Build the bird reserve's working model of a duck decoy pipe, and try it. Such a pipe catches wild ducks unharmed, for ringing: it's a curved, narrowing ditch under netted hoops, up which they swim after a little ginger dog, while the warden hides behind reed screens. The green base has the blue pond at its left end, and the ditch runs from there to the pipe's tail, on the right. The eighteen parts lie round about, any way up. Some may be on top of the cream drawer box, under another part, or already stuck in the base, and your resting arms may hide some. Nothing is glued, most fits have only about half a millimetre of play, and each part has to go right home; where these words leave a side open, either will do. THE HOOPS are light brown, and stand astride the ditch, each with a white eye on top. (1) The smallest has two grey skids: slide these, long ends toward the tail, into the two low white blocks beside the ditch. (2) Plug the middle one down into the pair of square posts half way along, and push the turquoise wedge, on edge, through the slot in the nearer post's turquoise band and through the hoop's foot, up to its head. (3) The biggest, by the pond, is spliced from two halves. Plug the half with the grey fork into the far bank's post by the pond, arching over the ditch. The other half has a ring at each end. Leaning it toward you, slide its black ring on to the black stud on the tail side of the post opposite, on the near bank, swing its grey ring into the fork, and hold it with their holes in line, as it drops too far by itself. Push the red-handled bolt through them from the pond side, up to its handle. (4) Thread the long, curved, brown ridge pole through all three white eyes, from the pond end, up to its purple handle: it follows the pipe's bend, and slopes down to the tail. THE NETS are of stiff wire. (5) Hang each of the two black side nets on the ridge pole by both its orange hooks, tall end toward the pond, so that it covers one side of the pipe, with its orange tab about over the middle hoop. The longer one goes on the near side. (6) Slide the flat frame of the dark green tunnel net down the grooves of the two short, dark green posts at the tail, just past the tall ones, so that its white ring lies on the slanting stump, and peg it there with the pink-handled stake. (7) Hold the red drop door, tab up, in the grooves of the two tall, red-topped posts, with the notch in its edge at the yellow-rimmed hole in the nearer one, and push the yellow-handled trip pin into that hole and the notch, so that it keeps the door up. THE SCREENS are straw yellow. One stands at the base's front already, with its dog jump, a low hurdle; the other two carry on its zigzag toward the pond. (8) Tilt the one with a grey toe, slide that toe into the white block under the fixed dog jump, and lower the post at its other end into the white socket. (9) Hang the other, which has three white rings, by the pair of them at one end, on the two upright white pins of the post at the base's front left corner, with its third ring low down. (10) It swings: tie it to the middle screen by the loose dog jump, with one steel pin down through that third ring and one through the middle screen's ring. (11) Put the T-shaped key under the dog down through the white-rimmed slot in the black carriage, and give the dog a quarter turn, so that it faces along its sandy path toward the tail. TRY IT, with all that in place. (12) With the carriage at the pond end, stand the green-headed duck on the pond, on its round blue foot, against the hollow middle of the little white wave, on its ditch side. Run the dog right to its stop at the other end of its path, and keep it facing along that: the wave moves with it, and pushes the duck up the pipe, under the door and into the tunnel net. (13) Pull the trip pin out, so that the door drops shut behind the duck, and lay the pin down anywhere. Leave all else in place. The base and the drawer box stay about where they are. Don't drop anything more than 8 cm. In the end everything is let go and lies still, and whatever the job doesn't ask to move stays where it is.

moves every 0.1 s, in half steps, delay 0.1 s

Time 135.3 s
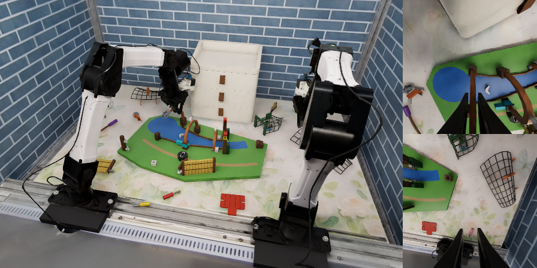C538 R575625422500597525600497509024 L477654481515597520578500438022

L471386531521492483507
L456400551527488479500
L455422554527488479500
L454452556526488481500
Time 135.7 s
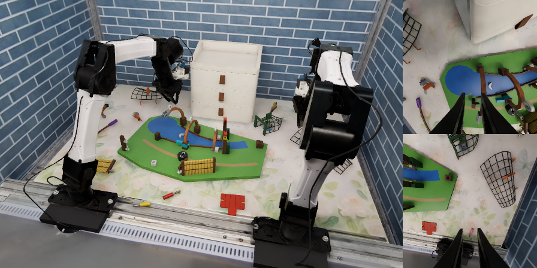C538 R575625422500597525600497509024 L470643488518594528583501445028

L457476553526490481500
L457486558526490481500
L471474551525492483500
L473468558529492482500
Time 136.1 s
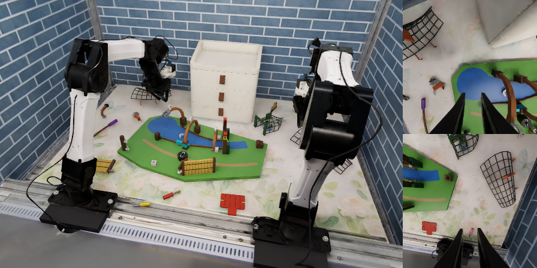C538 R575625422500597525600497509024 L461648494518593533588500452028

L470468559532492481500
L460476561532490481500
L465470555529492484500
L463464556532492486500
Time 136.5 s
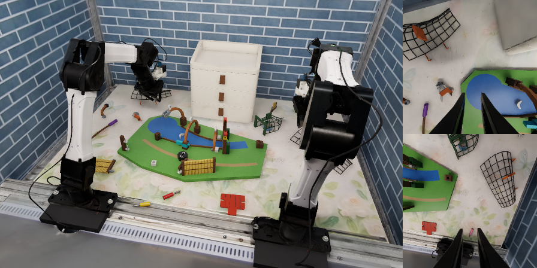C538 R575625422500597525600497509024 L451653502519589541592499461028

L463466556532492486500
L452474555532492486500
L459466550530494487500
L454464546531494489500
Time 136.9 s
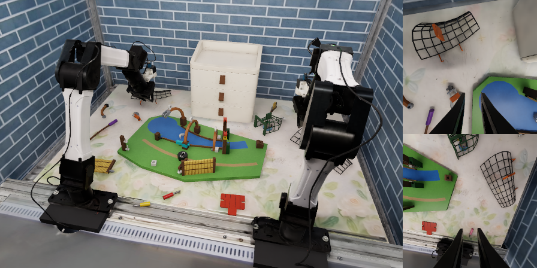C538 R575625422500597525600497509024 L442656508518586548595498468028

L453468538530496491500
L442474534530496491500
L452464531529496493500
L447456532531496494500
